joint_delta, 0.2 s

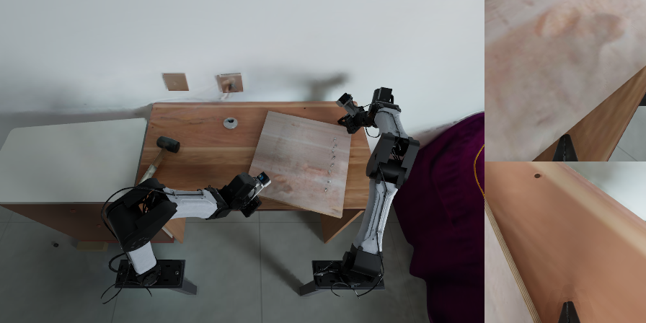R joints -17 150 128 -44 -34 -54, 588 -385 17, 48 45 -76, 70 -72 2, 0. L joints -53 104 46 7 1 -1, 250 -29 14, 37 -52 -77, -80 -60 2, 0. Camera -106 3 905, 49 2 -87, 1 -100 -2

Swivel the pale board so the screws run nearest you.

R485505486426521476500 L557555533533518563501
